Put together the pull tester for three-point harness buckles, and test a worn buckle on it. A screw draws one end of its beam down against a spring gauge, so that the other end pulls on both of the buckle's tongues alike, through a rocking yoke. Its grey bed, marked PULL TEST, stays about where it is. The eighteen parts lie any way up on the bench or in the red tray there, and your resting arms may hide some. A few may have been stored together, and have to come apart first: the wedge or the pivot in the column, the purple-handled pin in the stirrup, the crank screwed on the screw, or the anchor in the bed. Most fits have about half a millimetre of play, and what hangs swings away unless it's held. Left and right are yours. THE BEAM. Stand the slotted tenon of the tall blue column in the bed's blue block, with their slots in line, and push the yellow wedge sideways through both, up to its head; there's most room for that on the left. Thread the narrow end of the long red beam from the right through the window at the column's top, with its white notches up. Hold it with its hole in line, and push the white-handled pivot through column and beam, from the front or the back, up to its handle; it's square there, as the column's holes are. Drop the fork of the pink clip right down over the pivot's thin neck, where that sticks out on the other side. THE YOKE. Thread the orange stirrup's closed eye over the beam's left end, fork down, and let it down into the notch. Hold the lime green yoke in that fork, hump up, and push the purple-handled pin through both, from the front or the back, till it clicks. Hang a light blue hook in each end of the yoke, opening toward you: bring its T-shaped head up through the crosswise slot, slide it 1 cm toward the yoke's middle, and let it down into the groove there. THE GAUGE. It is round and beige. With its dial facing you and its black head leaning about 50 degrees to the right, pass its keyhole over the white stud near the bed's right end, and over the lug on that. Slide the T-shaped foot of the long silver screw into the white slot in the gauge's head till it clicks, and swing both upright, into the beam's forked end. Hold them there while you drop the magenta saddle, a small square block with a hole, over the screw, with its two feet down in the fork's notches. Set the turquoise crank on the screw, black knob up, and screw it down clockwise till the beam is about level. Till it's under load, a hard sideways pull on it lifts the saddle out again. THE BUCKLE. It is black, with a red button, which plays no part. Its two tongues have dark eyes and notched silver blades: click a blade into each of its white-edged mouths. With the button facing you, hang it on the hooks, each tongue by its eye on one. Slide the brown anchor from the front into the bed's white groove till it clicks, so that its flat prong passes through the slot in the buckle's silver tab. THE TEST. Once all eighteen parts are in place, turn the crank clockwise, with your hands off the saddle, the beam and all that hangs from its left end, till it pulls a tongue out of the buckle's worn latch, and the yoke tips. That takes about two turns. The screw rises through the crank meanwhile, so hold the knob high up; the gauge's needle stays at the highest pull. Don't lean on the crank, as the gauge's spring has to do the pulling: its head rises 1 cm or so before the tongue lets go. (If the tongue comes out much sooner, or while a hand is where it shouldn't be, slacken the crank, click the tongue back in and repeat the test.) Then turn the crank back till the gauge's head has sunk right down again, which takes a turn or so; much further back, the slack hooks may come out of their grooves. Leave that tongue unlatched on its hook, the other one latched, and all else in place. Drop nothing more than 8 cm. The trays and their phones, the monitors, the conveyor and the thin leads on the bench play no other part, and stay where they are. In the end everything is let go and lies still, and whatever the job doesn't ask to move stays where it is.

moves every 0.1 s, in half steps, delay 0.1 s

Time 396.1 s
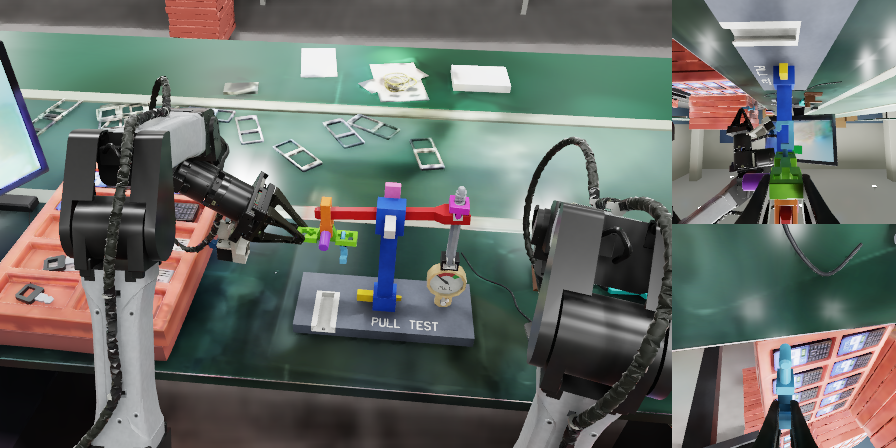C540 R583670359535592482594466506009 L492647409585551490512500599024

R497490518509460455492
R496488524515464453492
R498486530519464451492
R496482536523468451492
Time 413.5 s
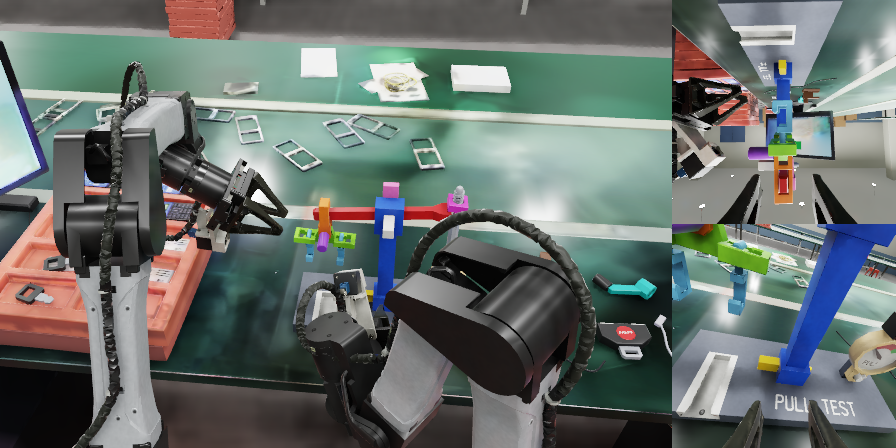C540 R519665388518527594596474489034 L485642410585551490512500599038

R582526468480520493500
R568522473482518493500
R572518475484522495500
R578510475486528497500
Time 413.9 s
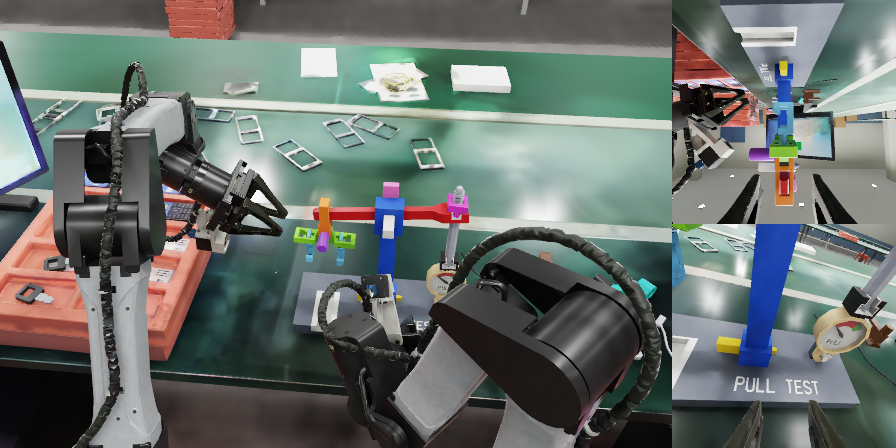C540 R528666385526533591594471483034 L485642410585551490512501599038

R588506474488532497500
R594498474488538497500
R598496475488542499500
R580494479488538497500
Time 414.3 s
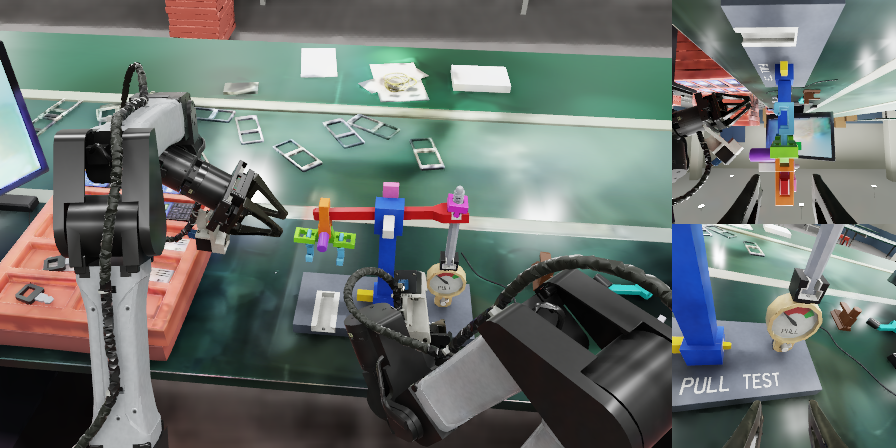C540 R543665381543538582590472466034 L485642409585551489512501599038

R575480485492540501500
R575470489494542504500
R565472490496536502500
R565464490498538504500
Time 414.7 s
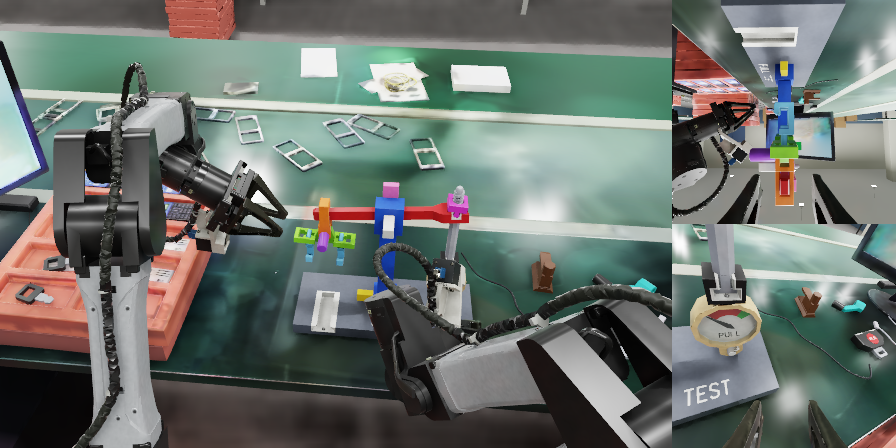C540 R553661381555541573584474452034 L485642409585551489512501599038

R565460490496540506500
R555462494498536504500
R558452498500538506500
R560454496497540508500
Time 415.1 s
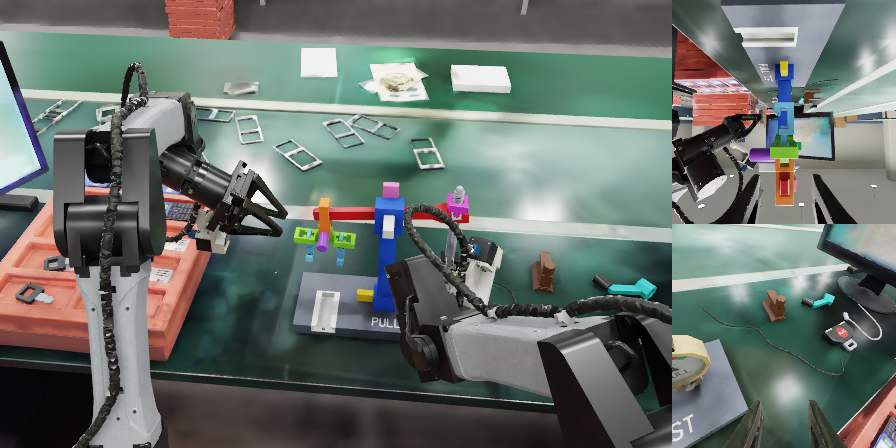C540 R561655381564544563576477439034 L485642409585551489512501599038

R554458496497534508500
R554456502499536510500
R554462502495536514500
R546468505495530514500
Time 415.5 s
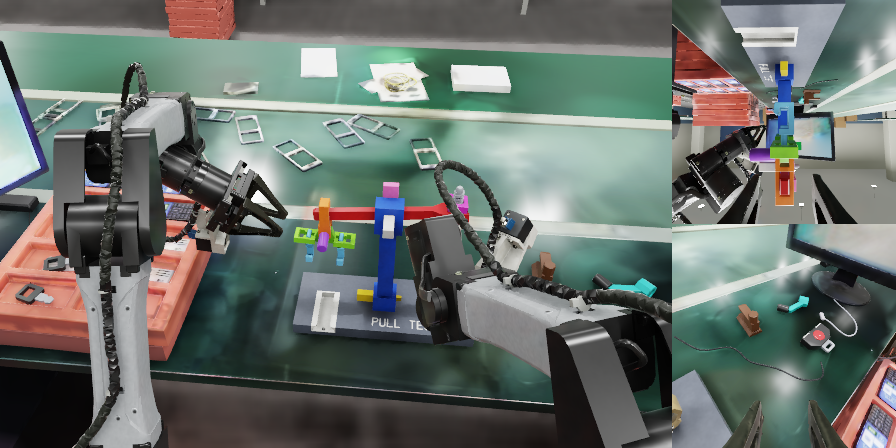C540 R571646383574548548561484422034 L485642409585551489512501599038

R547466513499532518500
R549470515497534522500
R539480515497528518500
R543482521499528522500
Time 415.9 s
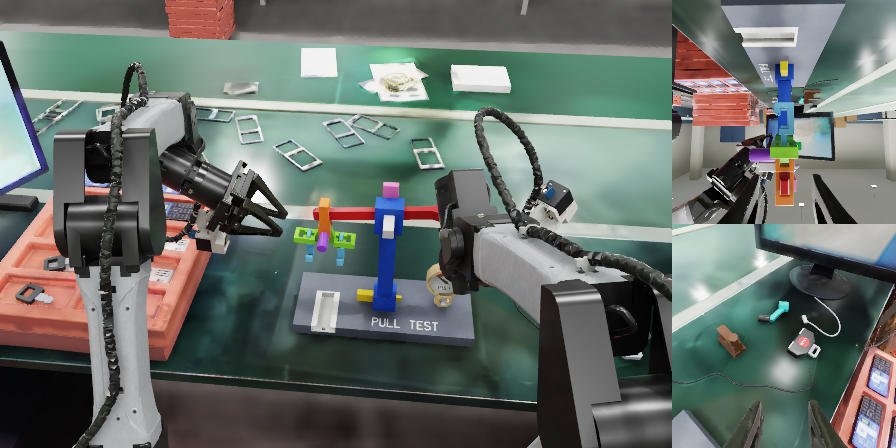C540 R579639387576553537549490413034 L485642409585551489512501599038

R545490523496530528500
R535494522496524524500
R540500531498526526500
R542512531498526530500
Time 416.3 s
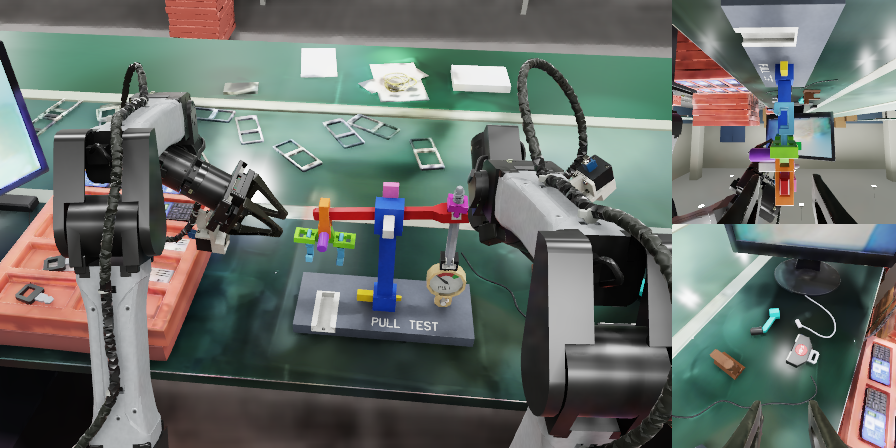C540 R587637392574562527536497407034 L485642409585551489512501599038

R534512532496520526500
R542520535498522528500
R540530537498522530500
R535530540500520528500
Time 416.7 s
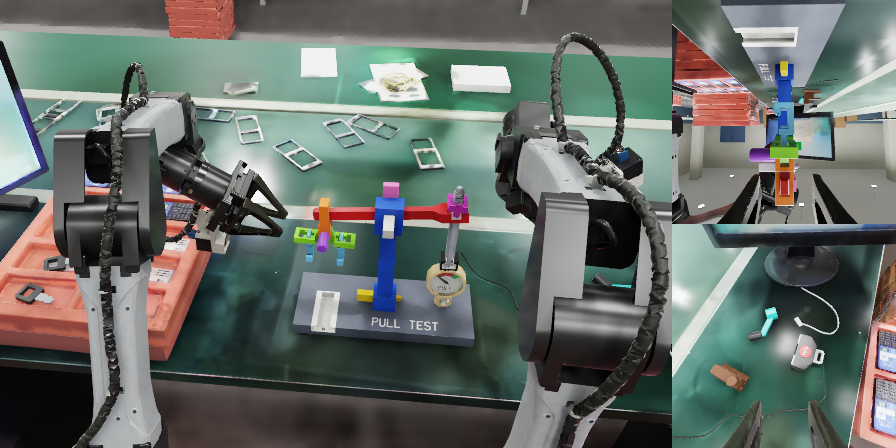C540 R594638398569570520526502403034 L485642409585551489512501599038

R539544539500522530500
R538552537500520532500
R537550541500520532500
R539560539500520532500
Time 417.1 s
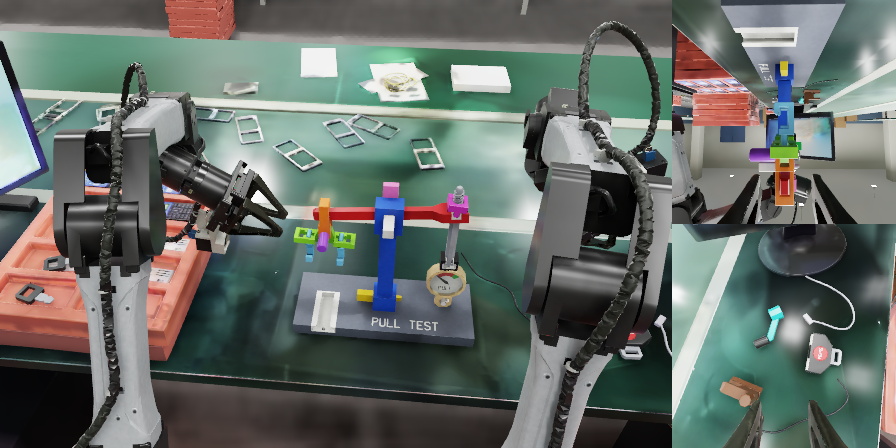C540 R603644406559580513512508401034 L485642409585551489512501599038

R538566537500518532500
R538572537500518532500
R538578533500518532500
R536582531500518530500
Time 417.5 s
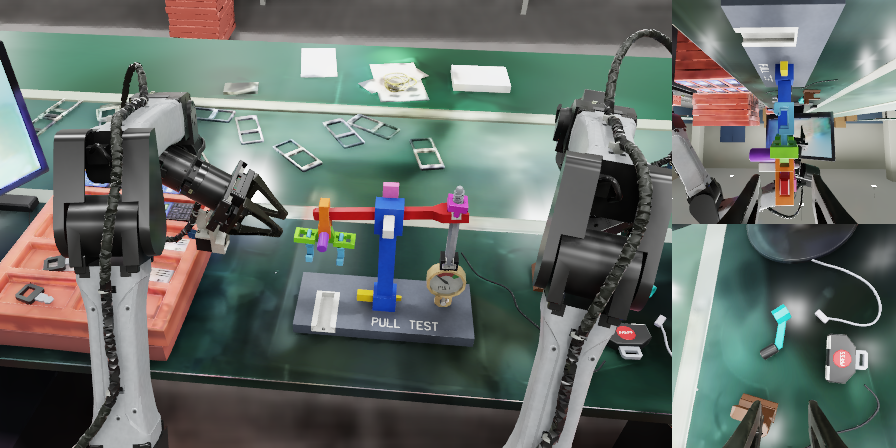C540 R610652412550586510502511401034 L485642409585551489512501599038

R532582524500516530500
R521566517498512524500
R515558509497508518500
R512550505495506514500
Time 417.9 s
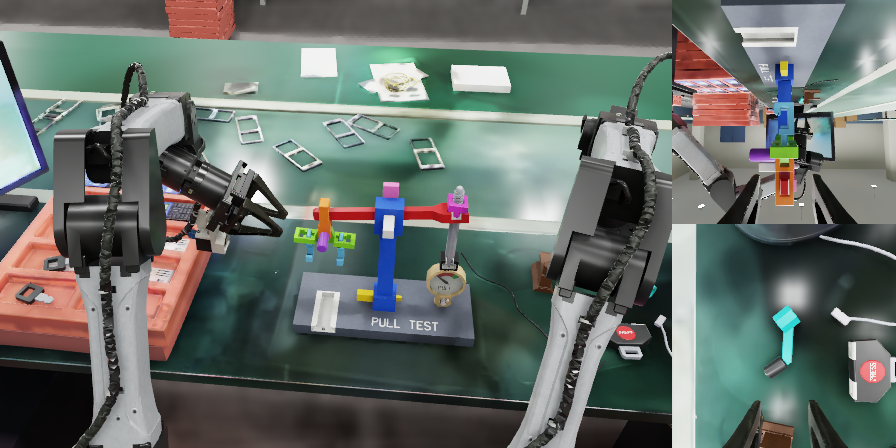C540 R616662415541591508493512401034 L485642409585551489512501599038

R514548503495506510500
R516546501493506510500
R514542497493506508500
R512536499494504506500
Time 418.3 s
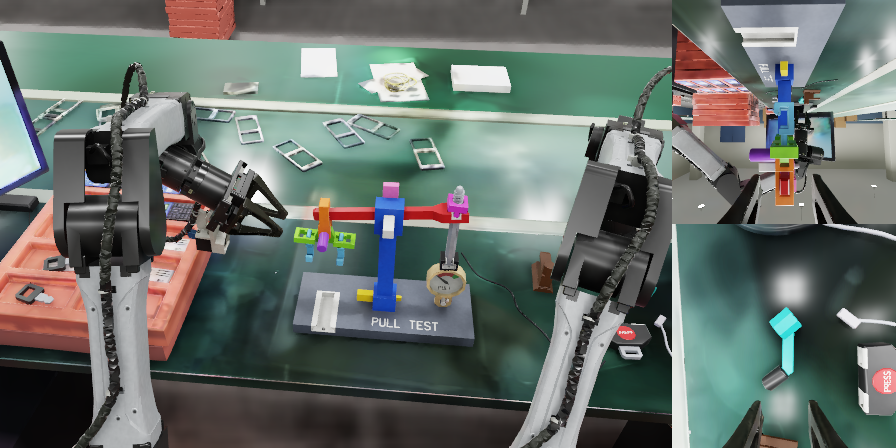C540 R619667416538592507490511401034 L485642409585551489512501599038

R508532499494504506500
R506532500494504506500
R508534499494504506500
R506534494494504506500
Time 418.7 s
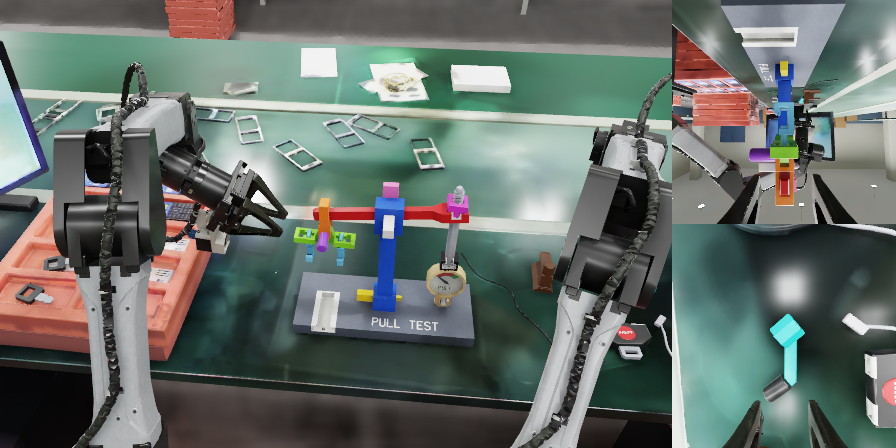C540 R621669417537593506489511401034 L485642409585551489512501599038

R505530492494504506500
R502524494494502506500
R500520496496502504500
R498520498494500504500
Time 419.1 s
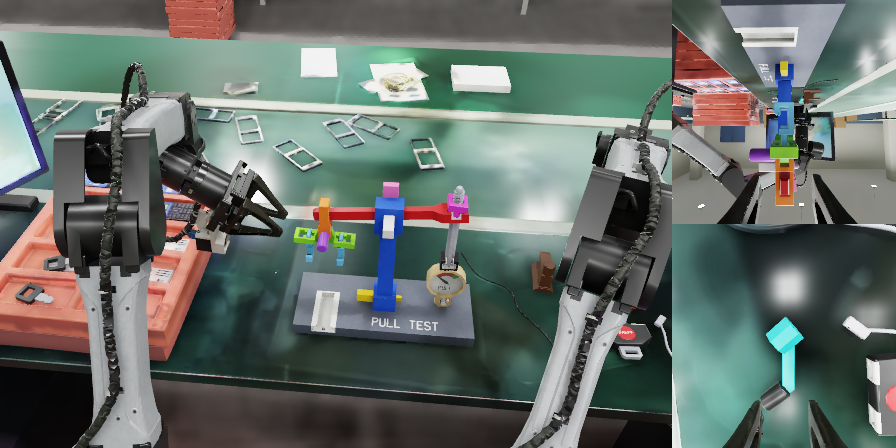C540 R621670417536593505488510401034 L485642409585551489512501599038

R498520496494500504500
R498520496494500504500
R496518496494500504500
R496512496
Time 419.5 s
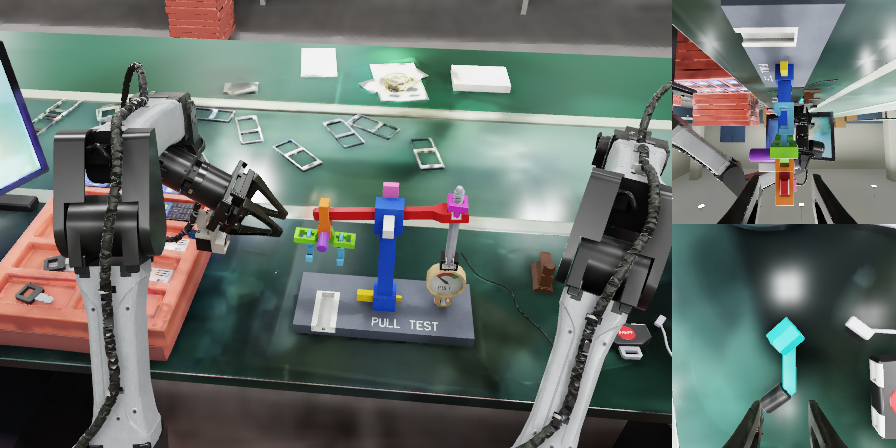C540 R621672417535593504488509401034 L485642409585551489512501599038

R498504498
hold
hold
hold
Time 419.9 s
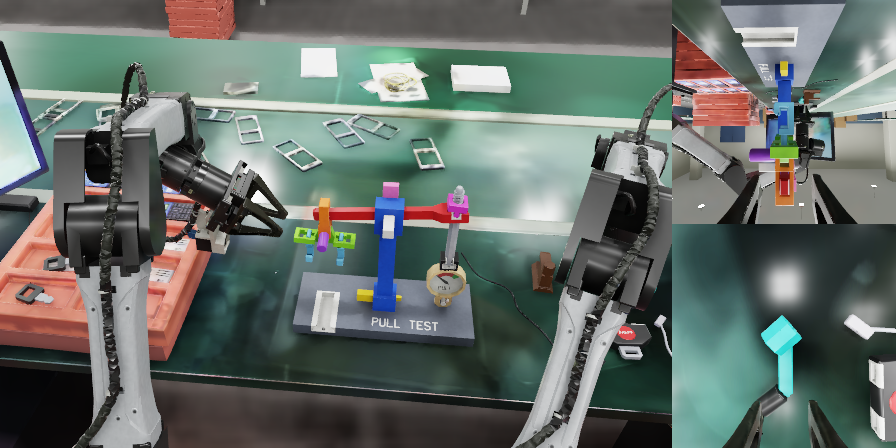C540 R621673416535594503488508401034 L485642409585551489512501599038

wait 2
R510512505504500498500
R517526511506498498500
R515526509
R512536499500500500500
R507540490
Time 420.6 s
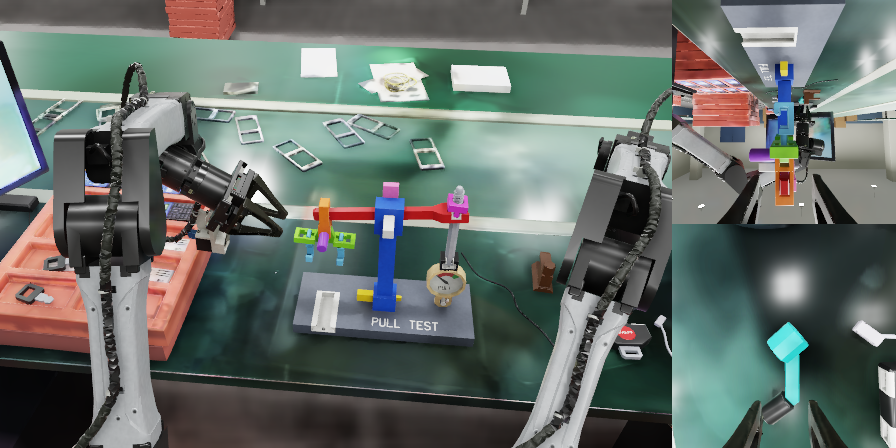C540 R623674417535593505487510401034 L485642410585551490512501599038

R505540488496498502500
R508536495
R512530503
R510526505
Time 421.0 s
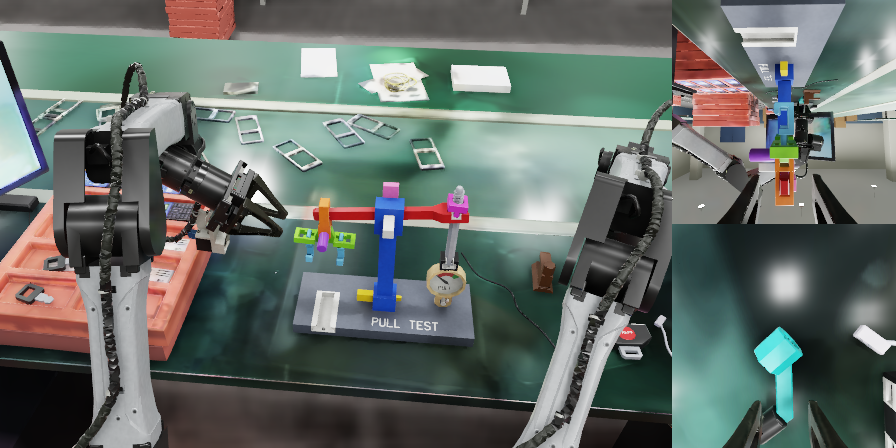C540 R624680416534594503486508401034 L485642410585551490512501599038

R508522505
R510516505
R510514503
R506516498
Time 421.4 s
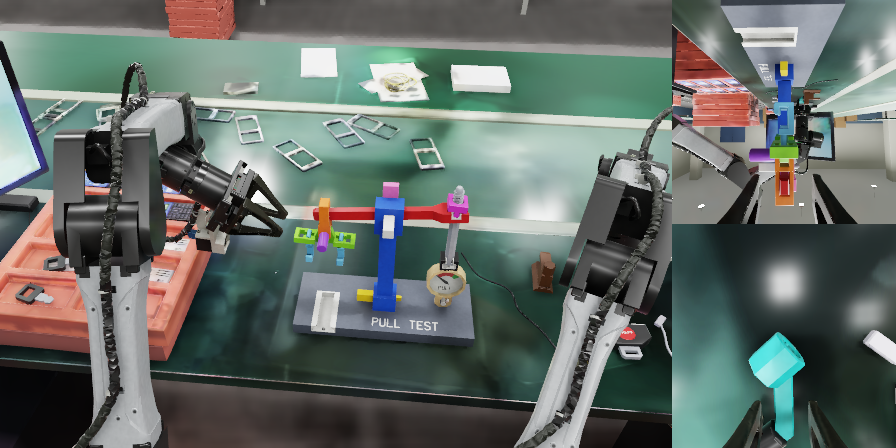C540 R625681416535594504486509401034 L485642410585551490512501599038

R502516496
R500514496
R500510498
R500510498
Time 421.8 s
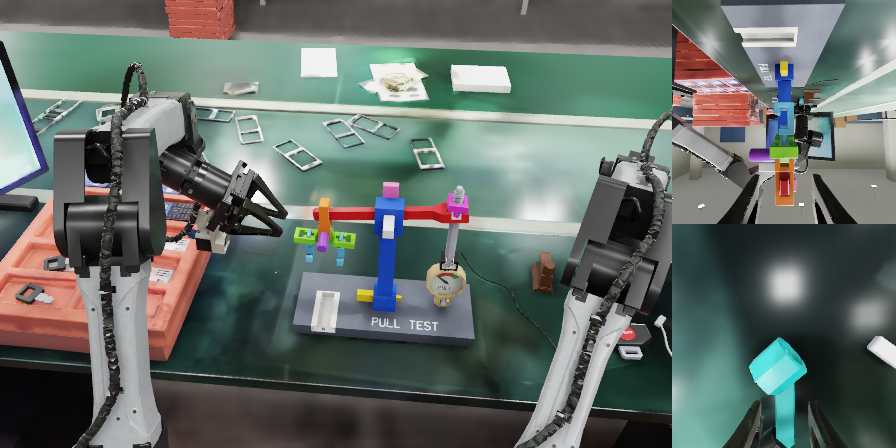C540 R625682416535594504486509401034 L485642410585551490512501599038

R500510498
R500510496
R500506498
hold
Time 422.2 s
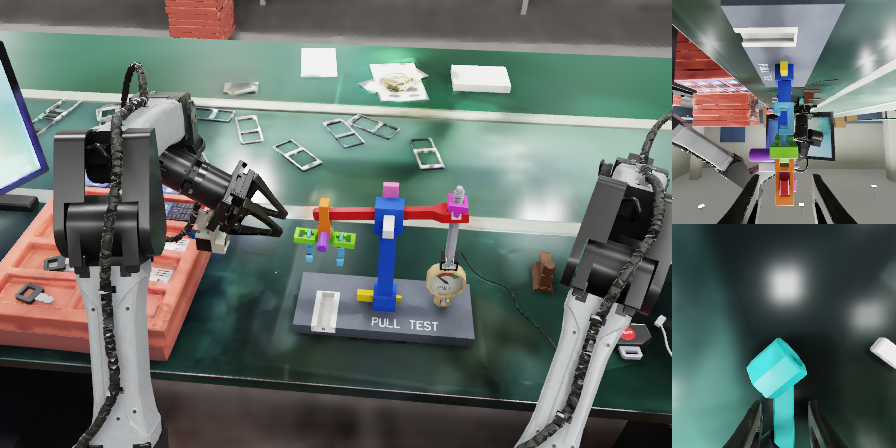C540 R625683416534594503487508401034 L485642410585551490512501599038

hold
hold
R500500500500500500466
R500500500500500500466
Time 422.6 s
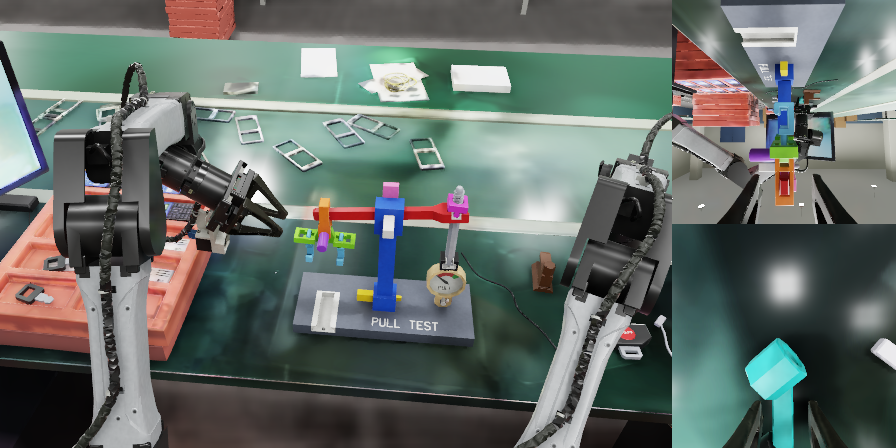C540 R625683416535594504488508401015 L485642410585551490512501599038

R500500500500500500486
R500498500498500500489
R500498500498500500489
R500498500500500500489
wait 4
R500490500
R500482500
R500482500
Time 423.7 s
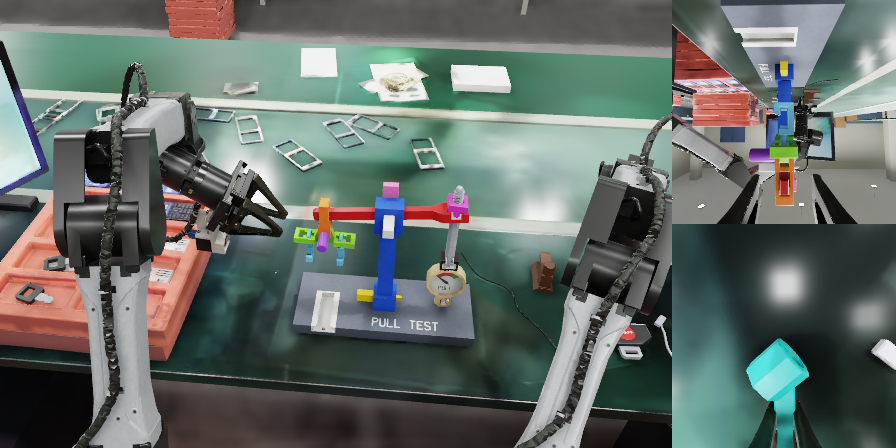C540 R625683416534594503488508401012 L485642410585551490512501599038

R502484502
R502488502
R502488504
R502488504
R502488504
R502488504
R502488504
R502488504
R502488504
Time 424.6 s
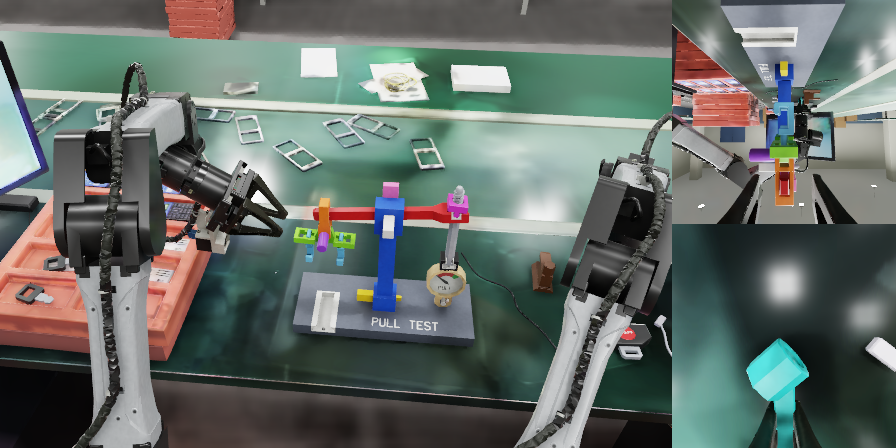C540 R625683416534594503488507401012 L485642410585551490512501599038

R502490502
R502492502
R500494500
R500494500
R500494500
R500494500
R500494500
R500494500
R500494500
R500496500
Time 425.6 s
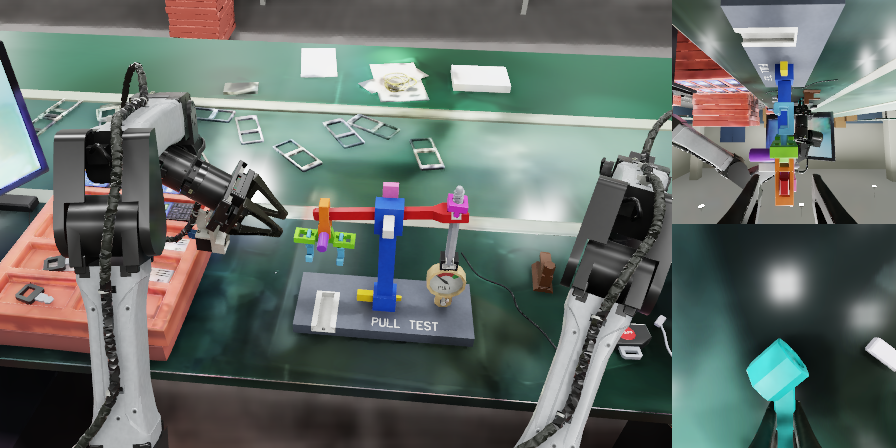C540 R625682416534594503488508401012 L485642410585551490512501599038

hold
hold
R500504500
R500504500
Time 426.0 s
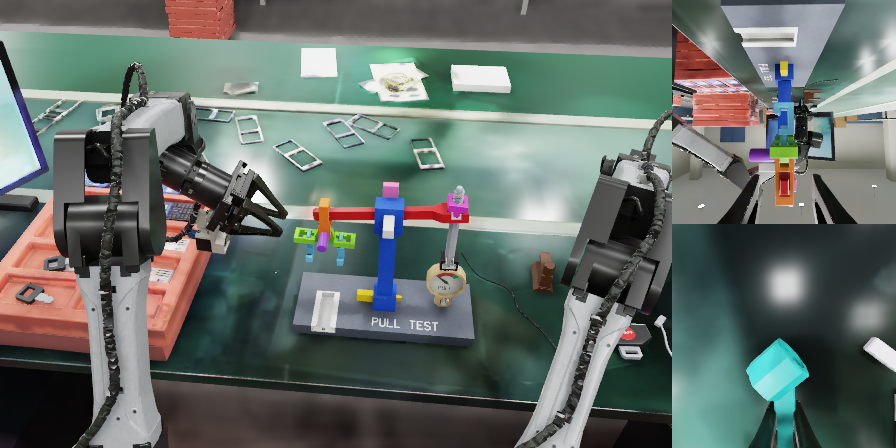C540 R625681416535594504488509401012 L485642410585551489512501599038

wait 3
R492486493496500504490
R483470487492500505490
R486454497496500502490
R492446505502500498490
R477450508514508507490
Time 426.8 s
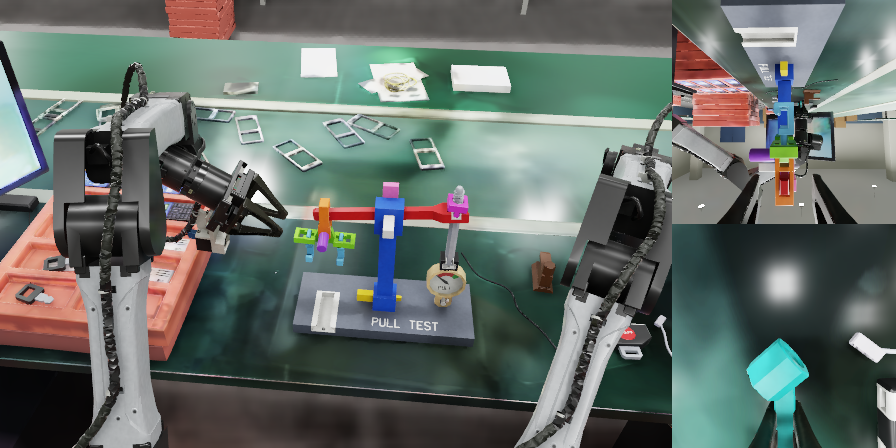C540 R625677415534594502488507401012 L485642410585551489512501599038

R461452509523516518490
R441446512530520528490
R427448511534520534490
R413438510536514537490
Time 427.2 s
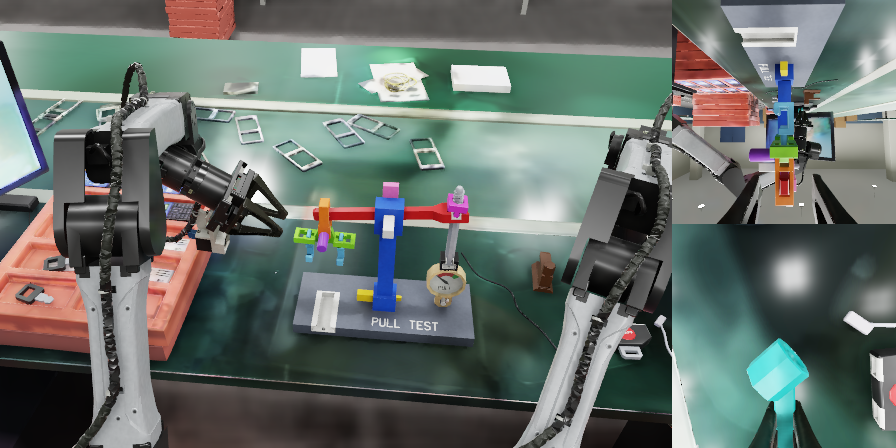C540 R619668416526596512480517404012 L485642410585551489512501599038

R405424512540508537490
R398408519544500535490
R392396525548492533490
R388398524548484529490
